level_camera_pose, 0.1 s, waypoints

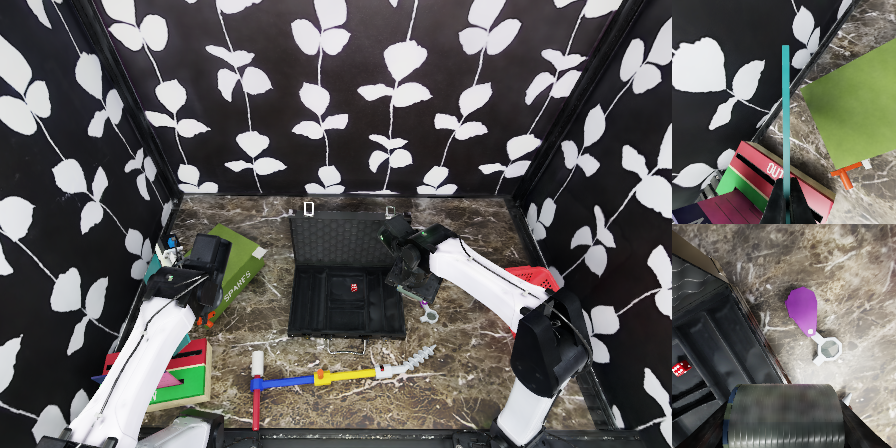R 192 763 436, 14 96 23, 87 0 -50, 65. L -334 662 359, -66 66 36, 71 39 59, 4. Camera 893, 1 77 64, 100 -1 0
R548691359514596523587500450065 L416666340434566536571539559004

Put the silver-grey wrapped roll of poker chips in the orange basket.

R566684356514597521574503432024 L411663336435571526560527575000
